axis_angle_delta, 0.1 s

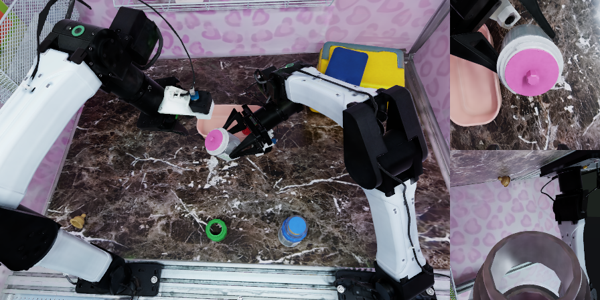R 298 39 149, -49 83 -26, -87 -45 19, 66. L 294 123 247, 5 -44 -90, -97 21 -16, 38. Camera -4 -8 699, 46 9 -88, 4 -100 -8

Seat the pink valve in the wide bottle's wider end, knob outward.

right position: 0.0 0.0 0.0; rotation: 0.42 -0.76 0.49 0.1; gripper: 2.4
left position: -0.8 -0.6 1.2; rotation: -0.79 -0.61 0.03 3.5; gripper: 3.8
